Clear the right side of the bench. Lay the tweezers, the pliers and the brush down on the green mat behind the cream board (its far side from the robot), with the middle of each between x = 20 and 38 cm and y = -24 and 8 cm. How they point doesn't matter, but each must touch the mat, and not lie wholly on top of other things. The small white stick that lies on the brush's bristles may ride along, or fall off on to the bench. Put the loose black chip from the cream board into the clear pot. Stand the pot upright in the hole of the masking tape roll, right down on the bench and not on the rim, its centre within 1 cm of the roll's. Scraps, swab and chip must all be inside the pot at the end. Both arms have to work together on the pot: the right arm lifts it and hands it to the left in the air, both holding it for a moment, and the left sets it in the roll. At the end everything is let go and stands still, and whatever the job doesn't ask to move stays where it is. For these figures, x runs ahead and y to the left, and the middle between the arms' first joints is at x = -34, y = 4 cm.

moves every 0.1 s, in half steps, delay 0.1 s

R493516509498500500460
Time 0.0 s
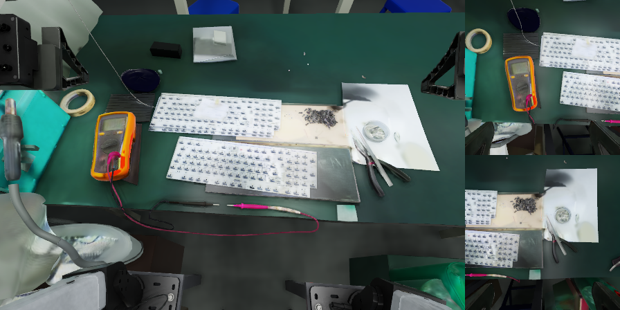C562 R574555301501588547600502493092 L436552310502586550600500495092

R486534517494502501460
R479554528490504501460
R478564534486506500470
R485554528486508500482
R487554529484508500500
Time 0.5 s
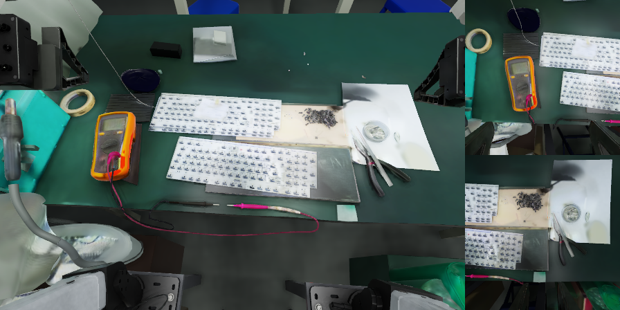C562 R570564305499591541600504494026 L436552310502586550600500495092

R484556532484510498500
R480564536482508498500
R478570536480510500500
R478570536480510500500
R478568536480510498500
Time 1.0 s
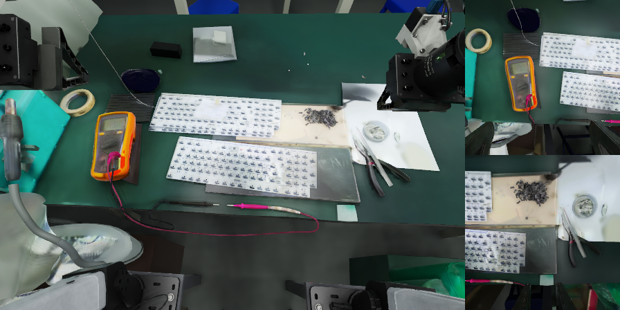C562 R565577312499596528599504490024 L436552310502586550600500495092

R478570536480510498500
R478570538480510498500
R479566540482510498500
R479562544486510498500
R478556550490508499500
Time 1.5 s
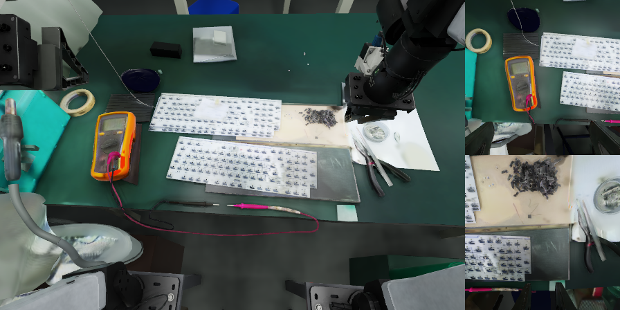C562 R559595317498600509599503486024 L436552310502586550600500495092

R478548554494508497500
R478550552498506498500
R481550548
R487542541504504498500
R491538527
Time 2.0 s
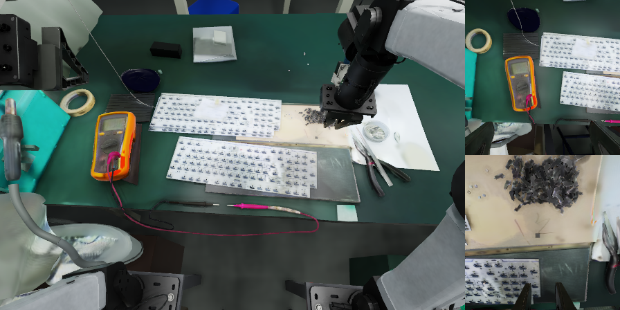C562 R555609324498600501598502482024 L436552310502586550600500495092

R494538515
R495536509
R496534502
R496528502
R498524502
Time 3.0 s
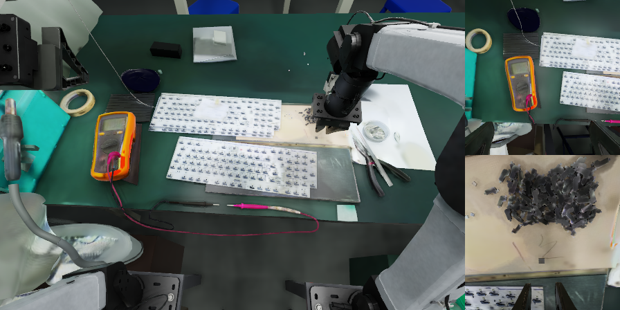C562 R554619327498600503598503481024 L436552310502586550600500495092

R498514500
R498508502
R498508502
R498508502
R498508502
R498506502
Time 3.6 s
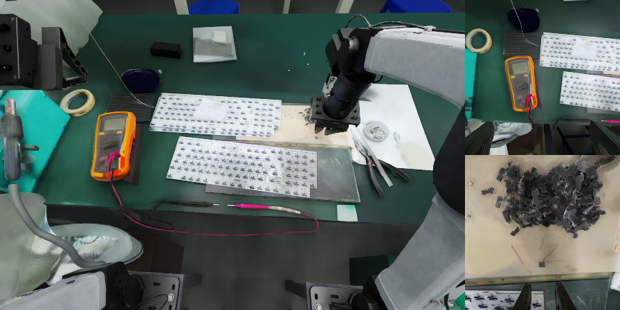C562 R554620327498600503598503481024 L436552310502586550600500495092

hold
hold
hold
hold
hold
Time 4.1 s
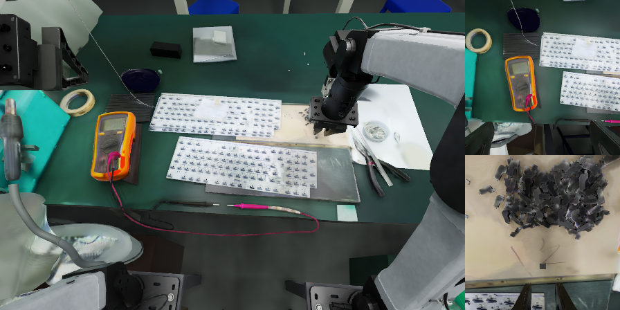C562 R554621327499600502598502481024 L436552310502586550600500495092

hold
R500506500498498500500
R498514498496496500500
R498520496494494499500
R496522496494494499500
R498514498496494500500
R498512498496494500500
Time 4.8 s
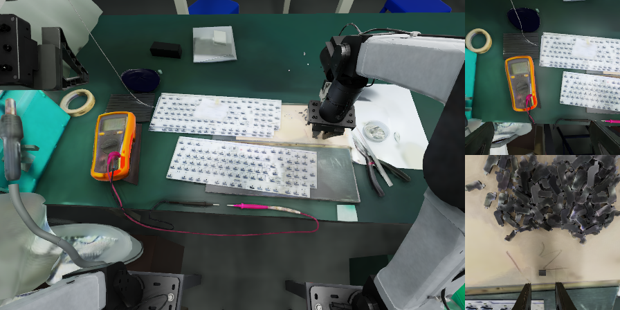C562 R553625327499600499598500482024 L436552310502586550600500495092

R498512498496494500500
R498512498496494500500
R500514500496496500500
R500514500
R500510502
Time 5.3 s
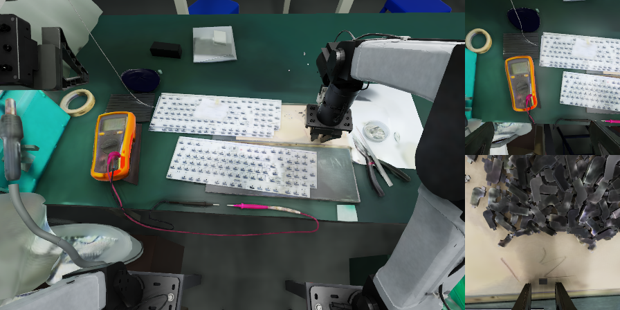C562 R553627326500600496598500482024 L436552310502586550600500495092

R500510502
R500510502
R500510502
R500510502
R500510502
R500510500
R500510500
R500510500
R500506500500496502477
R500504500504496500477
R498504496502496502494
R499506494
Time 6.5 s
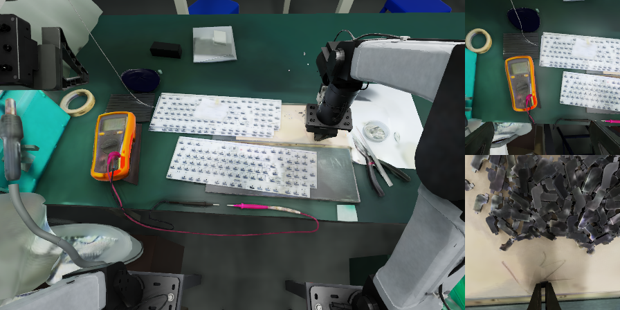C562 R553627327500600498599499483005 L436552310502586550600500495092

R499506494
R499504494
R499504494
R499504494
R499506494
R499506494
R499484494
R499464494
R504432496508500499496
R508400505518502498496
R532388520539508494496
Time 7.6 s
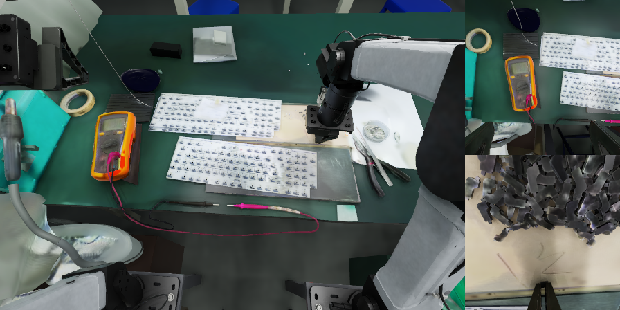C562 R553626324501600495599498483006 L436552310502586550600500495092

R553388526549512489496
R573420516550514487496
R586456503542516485496
R587476494538516486496
R583478493538514484496
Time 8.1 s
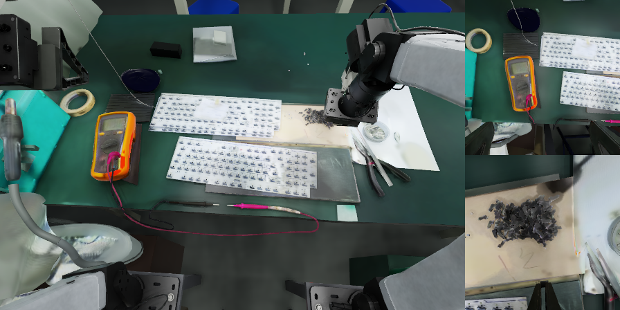C562 R563614330507596525597499476006 L436552310502586550600500495092

R583470495540512484496
R583468497540512484496
R585472495540512484496
R585474493538512484496
R587484492534512486496
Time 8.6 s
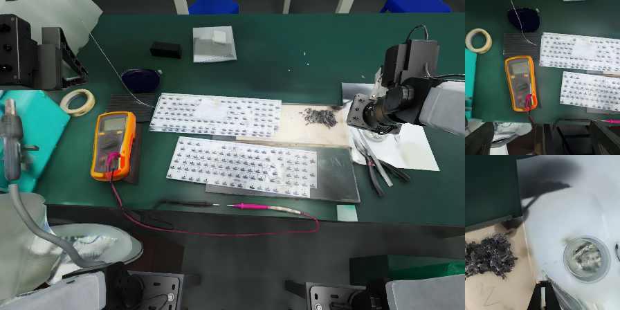C562 R579614332519584552594500465006 L436552310502586550600500495092

R583488493532510487496
R565490493523506489496
R539504492513500493496
R523514494506496497496
R517524494
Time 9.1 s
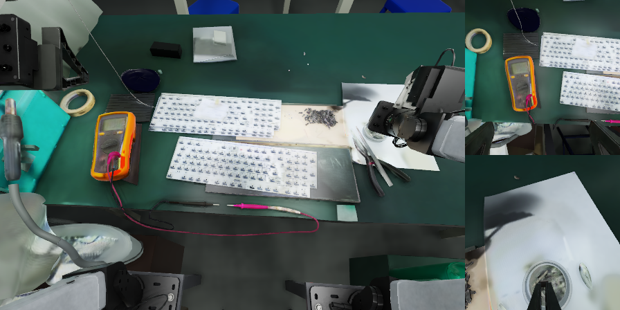C562 R593614333530570565591500458006 L436552310502586550600500495092

R513530491
R507520493
R504514496
R502512496
R503516494
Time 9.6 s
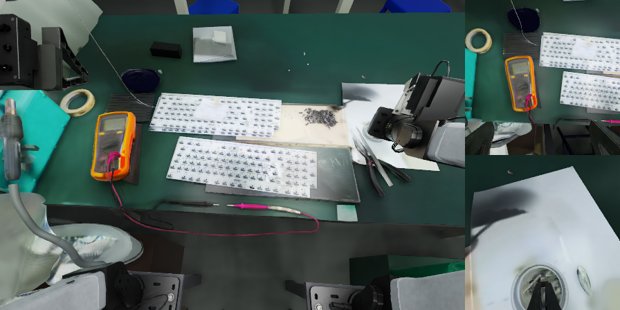C562 R595619333530570565591499458005 L436552310502586550600500495092

R503518494
R503516494
R501510494
R501504494
R502500496
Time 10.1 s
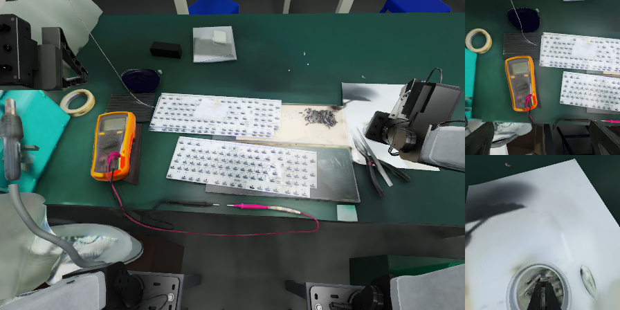C562 R595622333530570564591499458006 L436552310502586550600500495092

R502498496
R502498496
R502498496
R500498496
R500496498
R500494500
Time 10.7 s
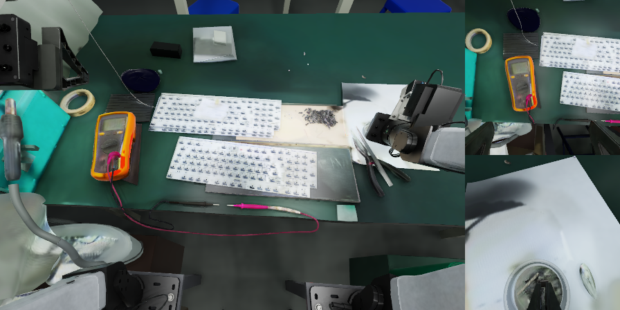C562 R596623332529571564591500459005 L436552310502586550600500495092

R502492502
R500492502
R502492502
R502492502
R500494502
R500494502
R502494500
R500494502
R500494502
R500496500
hold
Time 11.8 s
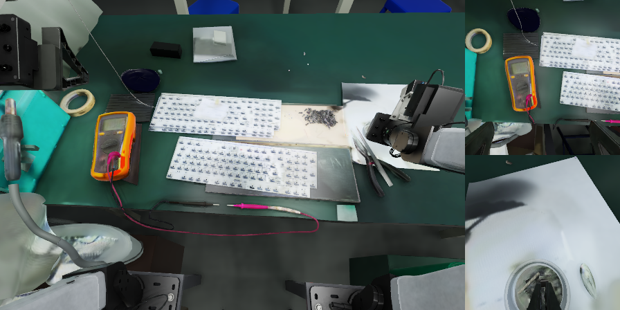C562 R596622332529571565592500460005 L436552310502586550600500495092

hold
hold
hold
R500500500500500500514
R500500500500500500511
R500500500500500500507
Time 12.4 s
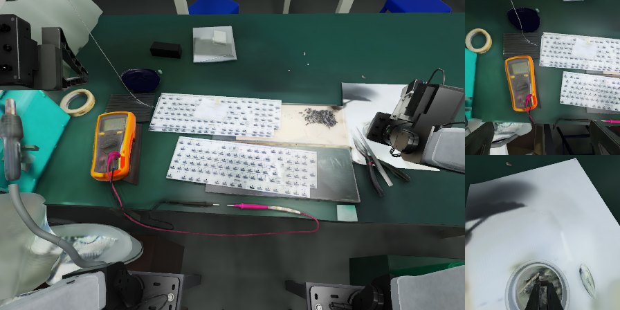C562 R596622332529570565592500460012 L436552310502586550600500495092

hold
hold
hold
R506500497
R515502494
R521502490
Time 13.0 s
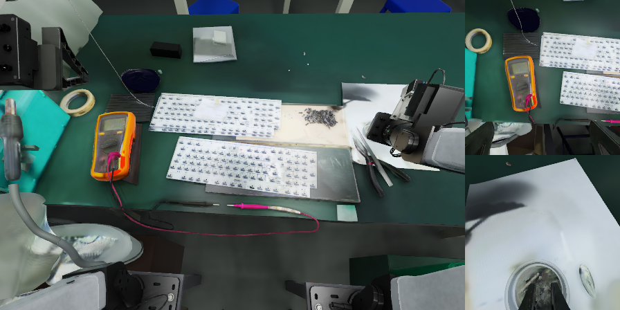C562 R596622332529570565591500459016 L436552310502586550600500495092

R521502490498500500500
R519502490
R517504492
R513504493
R506510497498498502500
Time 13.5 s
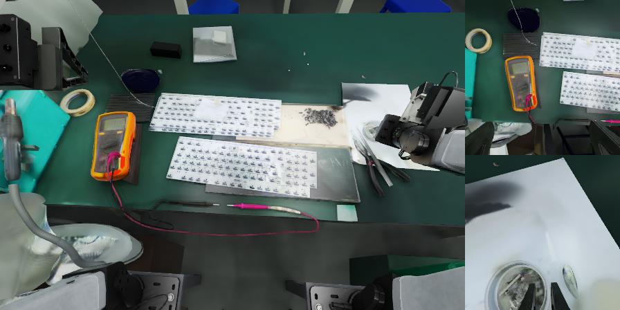C562 R601622330530570564591500458016 L436552310502586550600500495092

R502514496
R502518498496498502500
R500524496494498501500
R500530496494498501500
R500530498494498501500
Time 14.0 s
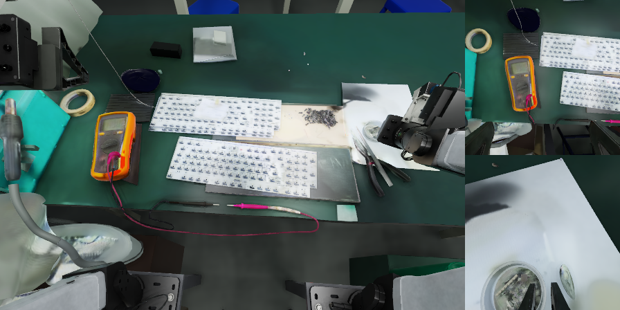C562 R601622330529570565591500459016 L436552310502586550600500495092

R500532496492498503500
R499532494492498503500
R500528496494498503500
R498528496494500503500
R500528496494500503500
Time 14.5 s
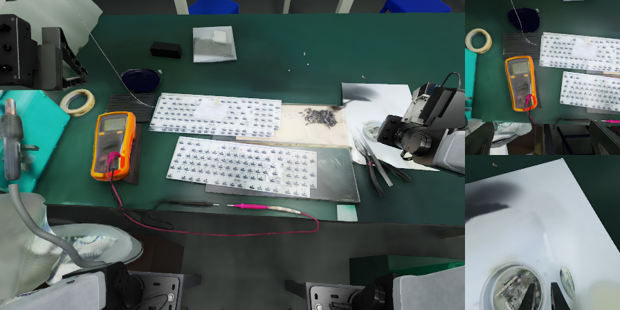C562 R601623330529571565591500459016 L436552310502586550600500495092

R500520496
R500508498
hold
R500502502500500500485
R500502500500500500485
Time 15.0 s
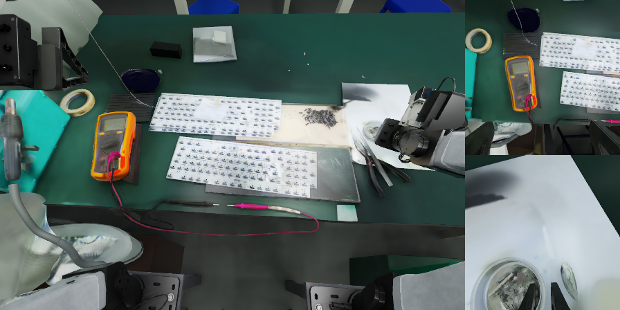C562 R601626329528572563591500459010 L436552310502586550600500495092

hold
hold
hold
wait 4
R502478502 L512510501500508498460
R504456504 L526520503502518498460
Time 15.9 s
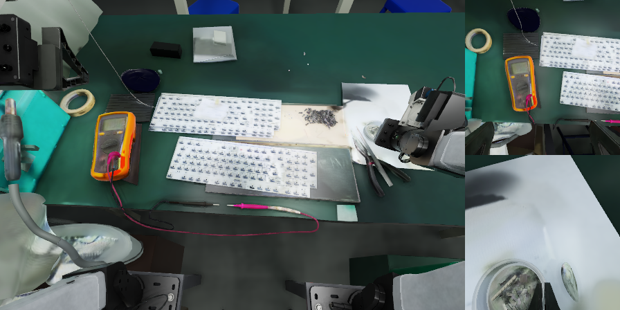C562 R601626330528572563591501459004 L436552310502587550600500495083

R503426510500494498498 L534526504504526496460
R506396519504488496498 L544520501507534495462
R509382531513486493498 L540510498509532495473
R489370541521476492498 L544510499509536495492
R462378536519466494498 L544512499509538495500
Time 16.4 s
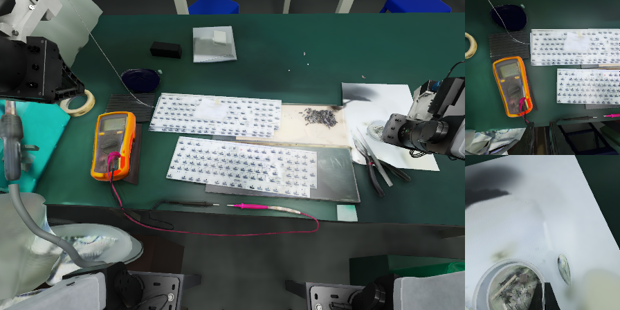C562 R601619328523578558593500463004 L440559311510587549598498483016

R458400530515466496498 L540508498509534495500
R442416530517460496498 L540510500511536493500
R422430528517454496498 L544510501511540493500
R431440523514462498498 L538504498509532495500
R428448516514460498498 L538506498509534493500
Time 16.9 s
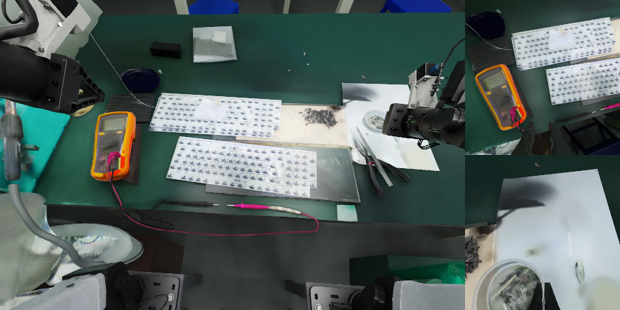C562 R592611330510576564599501483004 L445563311521586547594496465016

R420458509512456499498 L542508501511538493500
R407462506510448499498 L546514499511544491500
R400468499508444499498 L546514499511548491500
R402472497508444499498 L548514499511550491500
R402472497508444501498 L548516503511550491500
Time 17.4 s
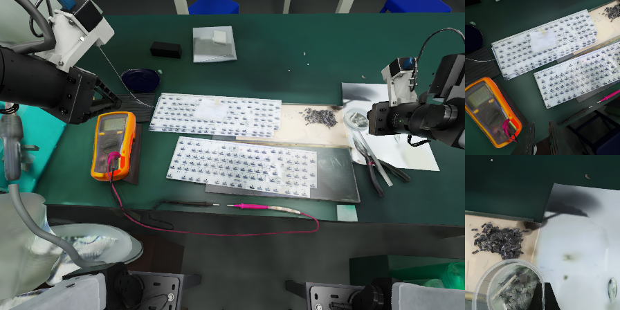C562 R578608331492575566599501510004 L451567311533583544584495446016

R404472495508444501498 L548518503509550491500
R404468497510442501498 L548518503509550491500
R405466502512442501498 L548518501511550489500
R409462506514442502498 L548518501511548489500
R410460510514442502498 L548516501511548489500
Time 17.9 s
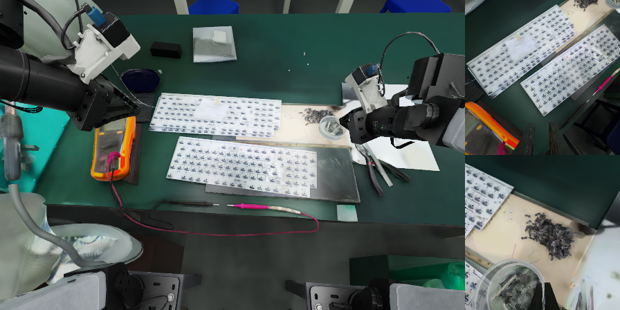C562 R562609328470576558590503542004 L457573312547581535566494425016

R410462514514442502498 L548516501511548489500
R408464512512442503498 L548518501511550489500
R408464510512442503498 L548518499509550489500
R408464510514444504498 L549518497509548487500
R408464510513444506498 L549516497509548487500
